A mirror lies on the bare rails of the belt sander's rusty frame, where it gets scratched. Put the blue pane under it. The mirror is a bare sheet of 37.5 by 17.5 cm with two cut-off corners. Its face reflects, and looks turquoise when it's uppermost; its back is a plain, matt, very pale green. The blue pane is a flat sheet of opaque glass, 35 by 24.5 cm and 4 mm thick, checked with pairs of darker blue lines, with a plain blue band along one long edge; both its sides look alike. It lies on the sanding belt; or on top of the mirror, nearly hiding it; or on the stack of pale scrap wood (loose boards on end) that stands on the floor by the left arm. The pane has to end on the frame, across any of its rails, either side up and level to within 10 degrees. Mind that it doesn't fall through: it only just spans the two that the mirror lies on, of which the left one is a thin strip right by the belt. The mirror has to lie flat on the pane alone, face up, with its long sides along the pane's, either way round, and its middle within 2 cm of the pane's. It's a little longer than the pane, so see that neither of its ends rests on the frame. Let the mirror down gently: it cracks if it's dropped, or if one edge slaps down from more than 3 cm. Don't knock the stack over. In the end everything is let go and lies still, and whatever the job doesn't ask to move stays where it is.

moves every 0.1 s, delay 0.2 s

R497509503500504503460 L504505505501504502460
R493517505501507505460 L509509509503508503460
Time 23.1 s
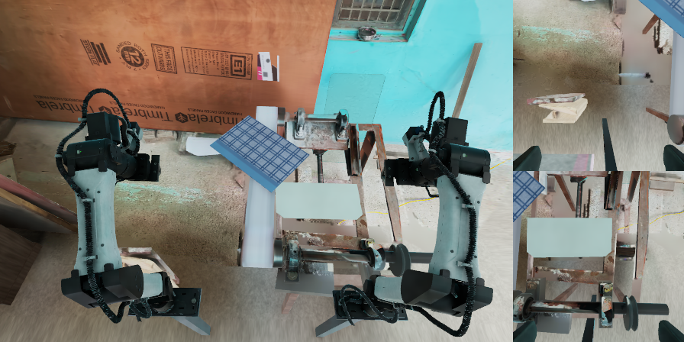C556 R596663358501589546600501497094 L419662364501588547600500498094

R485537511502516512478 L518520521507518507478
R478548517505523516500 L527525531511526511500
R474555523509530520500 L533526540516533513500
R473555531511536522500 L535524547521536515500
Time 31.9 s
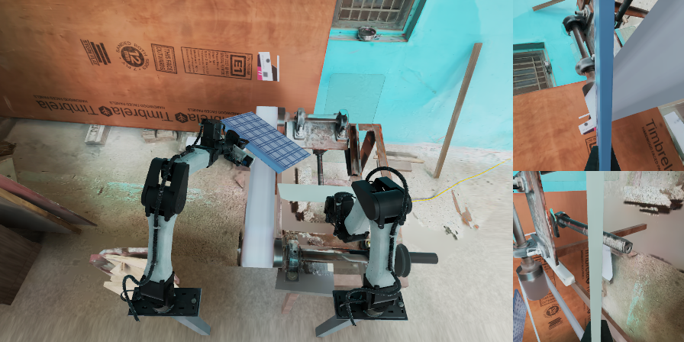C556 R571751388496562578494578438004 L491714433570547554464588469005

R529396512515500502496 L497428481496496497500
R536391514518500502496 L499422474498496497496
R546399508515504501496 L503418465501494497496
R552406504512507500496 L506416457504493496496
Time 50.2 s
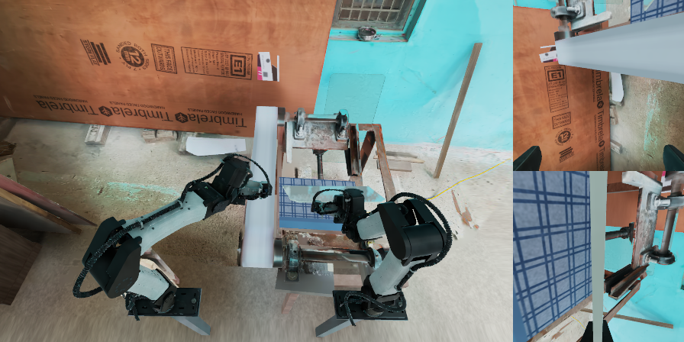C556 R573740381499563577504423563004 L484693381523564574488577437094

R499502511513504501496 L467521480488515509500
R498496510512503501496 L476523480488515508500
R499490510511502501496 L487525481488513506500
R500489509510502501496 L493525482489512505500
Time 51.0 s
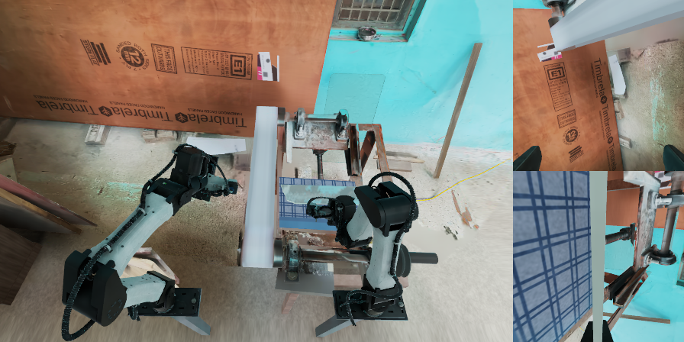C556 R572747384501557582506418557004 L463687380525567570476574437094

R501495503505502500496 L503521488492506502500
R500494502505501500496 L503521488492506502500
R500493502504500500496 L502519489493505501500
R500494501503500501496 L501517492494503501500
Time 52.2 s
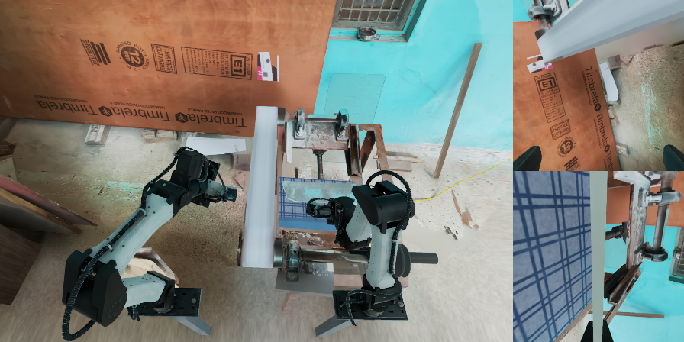C556 R572746385502553585507415553004 L464692377528572563471569434094

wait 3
R498502499
R496503499
R493506499500501499496
R489509499
R486512500501502498496
R487511502502504499496
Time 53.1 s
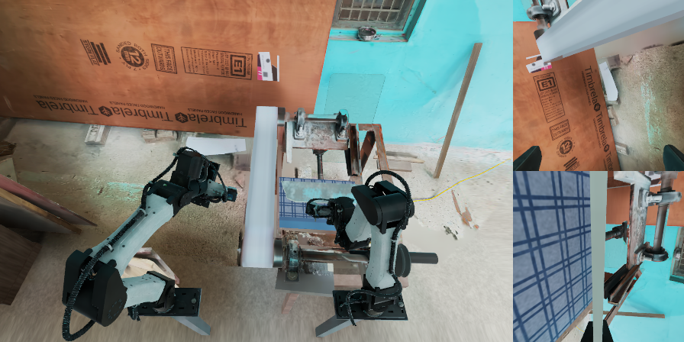C556 R571747385502553585507415553004 L464692377528573563471569433094

R491507507503505499496
R494502510505506500496
R498500512506505499496
R500503509505504499496
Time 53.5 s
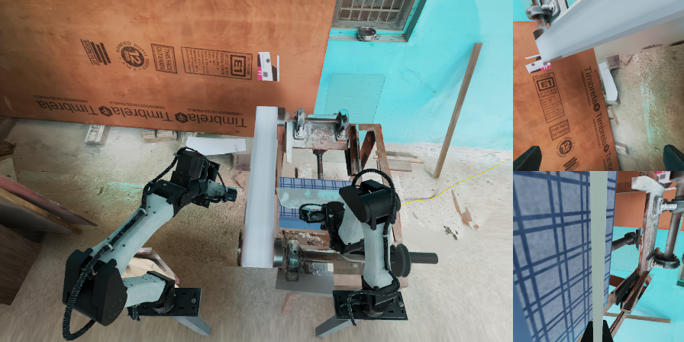C556 R566752383502556583506417556004 L464693377528573563471569433094

R501503507503503499496
R501502506503503499496
R501501505502503499496
R501501505502502499496
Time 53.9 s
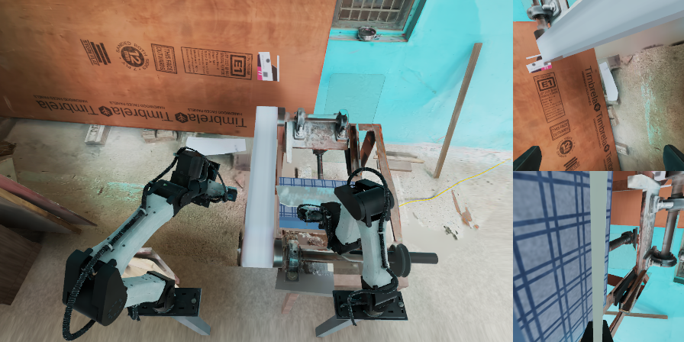C556 R566753384504554584507416553004 L464692377528572563471569434094

R501500505
R501500505
R501500505
R501500504
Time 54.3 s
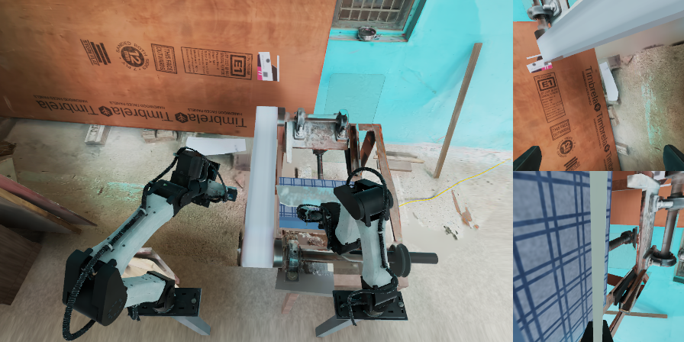C556 R566754384504553585507415553004 L464692377528572563471569434094

R501500502
hold
hold
hold
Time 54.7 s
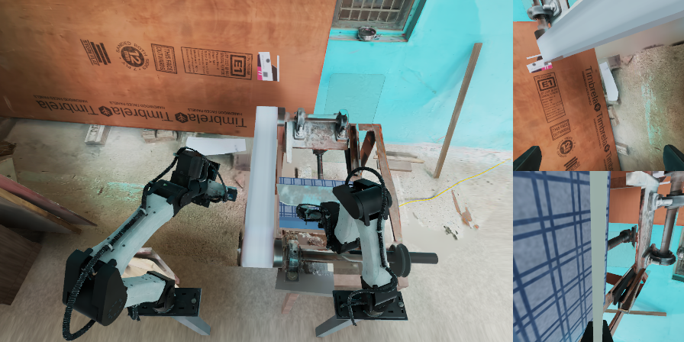C556 R566754385505552585507415552004 L464692377528572563471569434094

hold
hold
hold
R499500500500500500540
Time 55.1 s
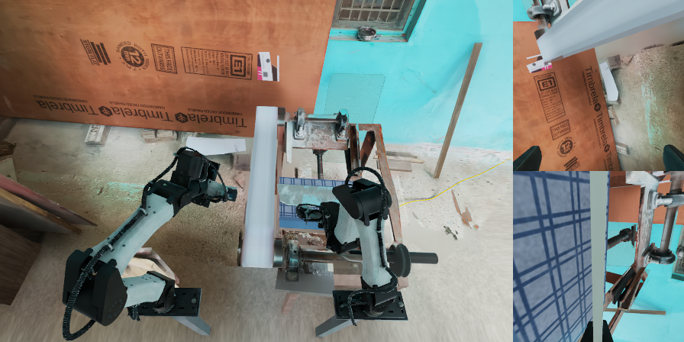C556 R566754385506552585507415552004 L464692377528572563471569434094

R499500500500500500540
R500504498498499500540
R501511492494499499540
R501513491493499498540
R501514491493499498525
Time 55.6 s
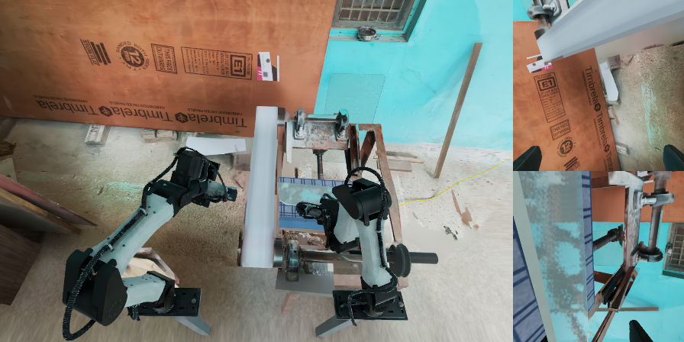C556 R566750388507546588509412546059 L464692377528572563471569434094

R501514491493499498509
R501513491493499498500
R501512491493499498500
R501510493495499499500
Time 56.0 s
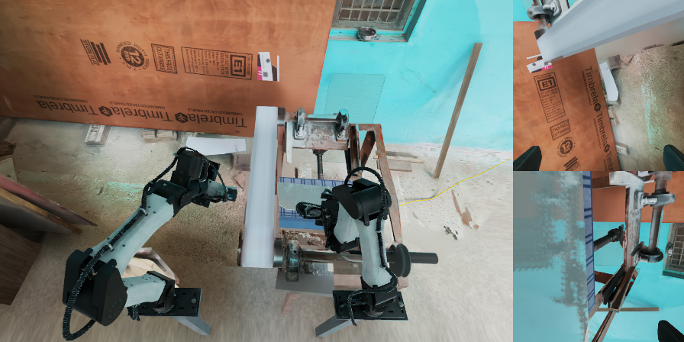C556 R566751388507547588509412547093 L464692377528572563471569434094

R501506495497499499500
R501503497
R501502498
R501502498
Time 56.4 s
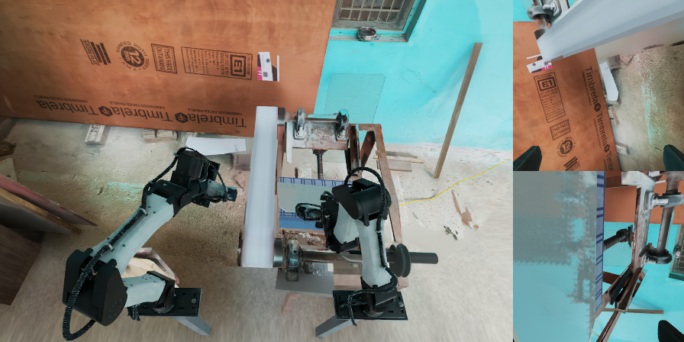C556 R566753386506551586507414550093 L464692377528572563471569434094

R501503499
R501507500
R501511501499500500500
R500515501
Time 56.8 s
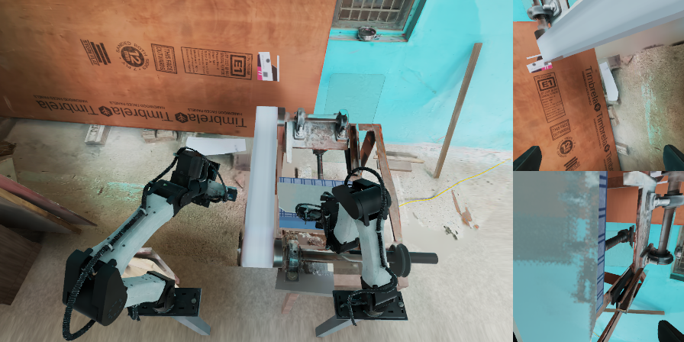C556 R566753386506552585507414551093 L464692377528572563471569434094

R499513504
R498508505
R498503505504501502500
R498496502505501502500
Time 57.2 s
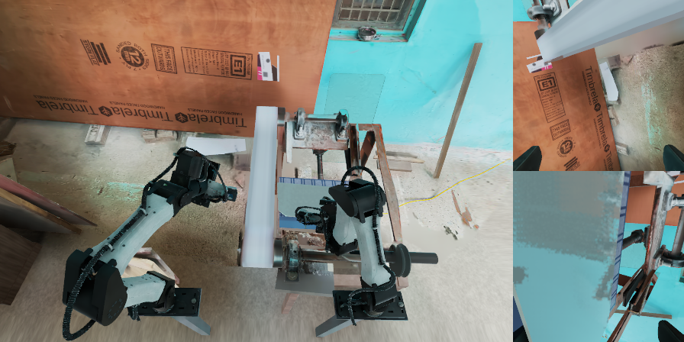C556 R566760383506556582506417556094 L464692377528572563471569434094

R497494500505501502500
R497494495504501502500
R497494492502502502500
R498492492501502502500
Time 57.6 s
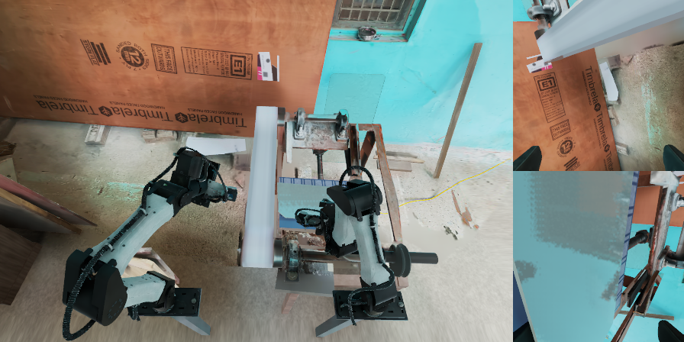C556 R566762382505557582505418557094 L464692377528572563471569434094

R500490492499503502500
R502479492496503501500
R503469493495503501500
R506457492493502500500
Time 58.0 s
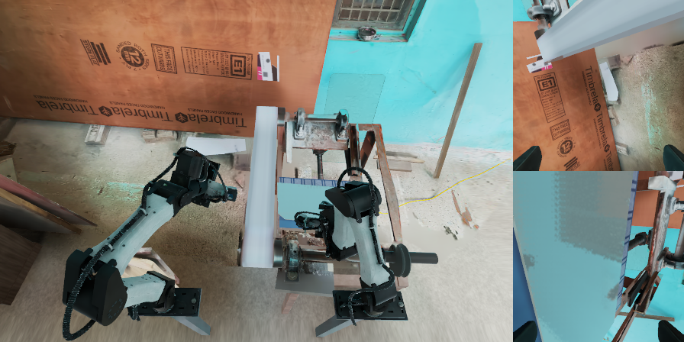C556 R565759379504557582506418556094 L464692377528572563471569434094

R510455489491502499500
R521457484487503497500
R530462480484504496500
R546473474479506496500
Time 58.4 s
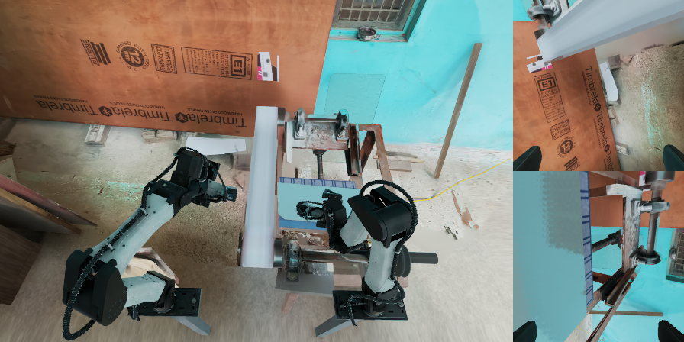C556 R564737382503551586510414551094 L464692377528572563471569434094

R554479473477506496500
R558481473475506496500
R558480472475505497500
R553480472476504499500
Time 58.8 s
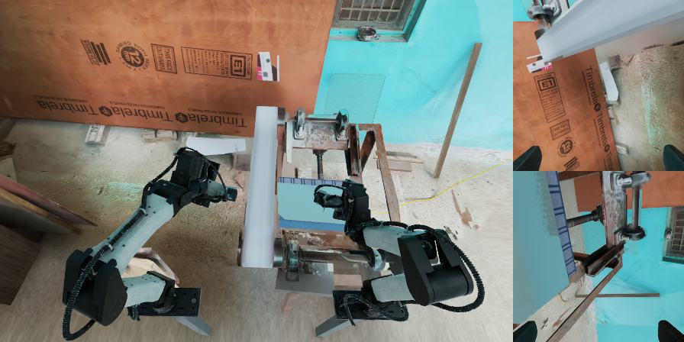C556 R579719379512555583516417553094 L464692377528572563471569434094

R549480472477503500500
R540483473478502501500
R533484475480501502500
R524487477483499503500
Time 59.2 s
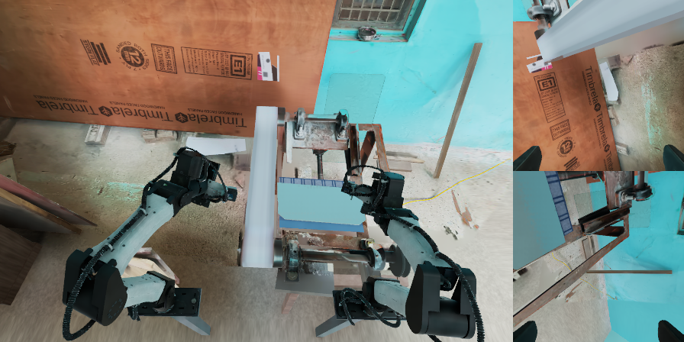C556 R600707375522565573521424561094 L464692377528572563471569434094

R518490480486499503500
R509497483488498503500
R504501487490497503500
R499504489492497503500
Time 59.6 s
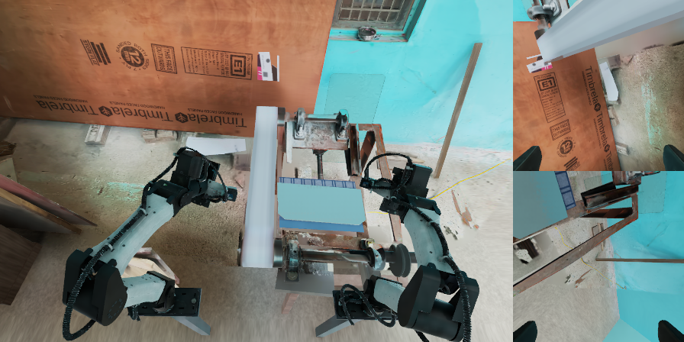C556 R611699371525571565525430567094 L464692377528572563471569434094

R498504492493498503500
R497504494494498503500
R497502495495498503500
R497502496495498503500
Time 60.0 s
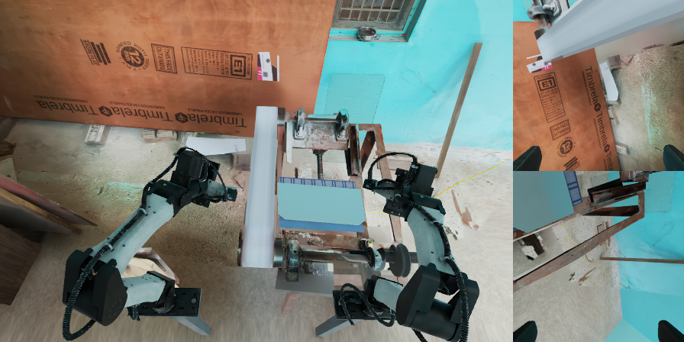C556 R612699369525574562524433570094 L464692377528572563471569434094

R497502496496498503500
R498502497496499502500
R498504496497499501500
R499503498
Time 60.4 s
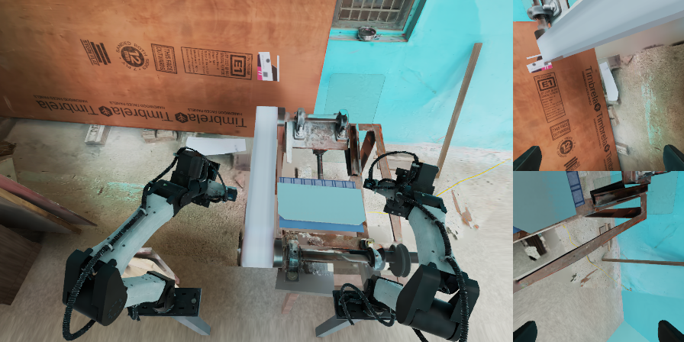C556 R611699369523576561525434571094 L464692377528572563471569434094

R499501499
hold
hold
hold
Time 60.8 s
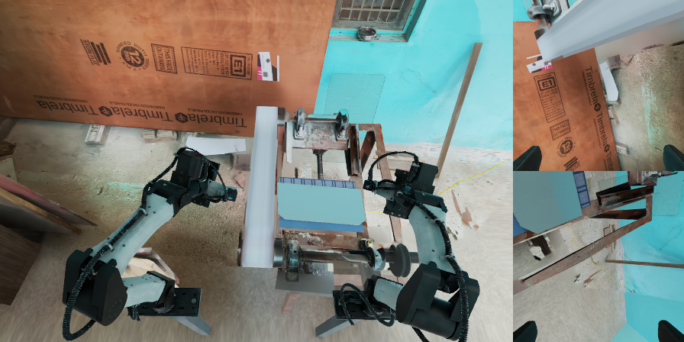C556 R611700368522577560525437573094 L464692377528572563471569434094

hold
hold
hold
hold
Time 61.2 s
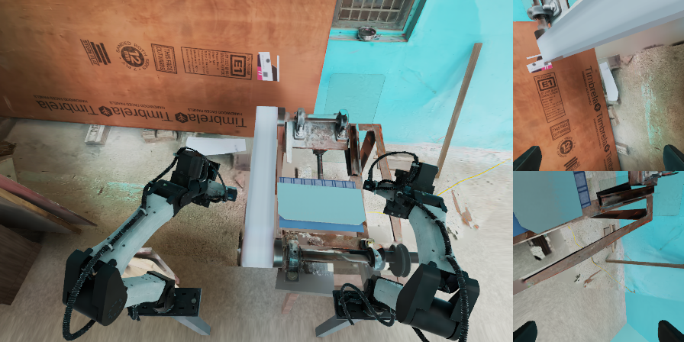C556 R611700368522577559525437573094 L464692377528572563471569434094

hold
hold
hold
hold
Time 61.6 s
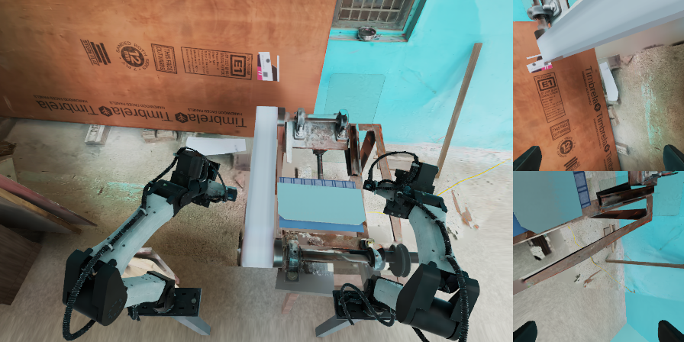C556 R611700368522577559525437573094 L464692377528572563471569434094

hold
hold
hold
hold
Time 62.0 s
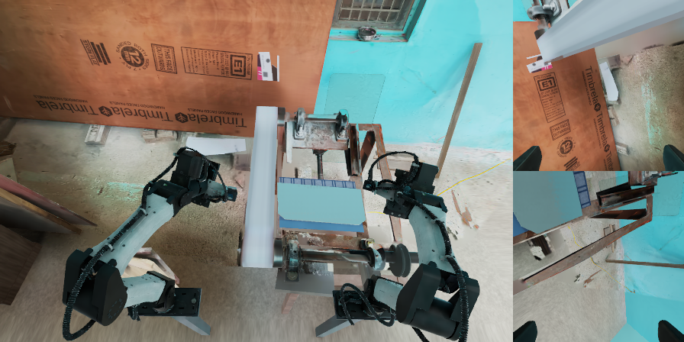C556 R611700368522577559525437573094 L464692377528572563471569434094

done
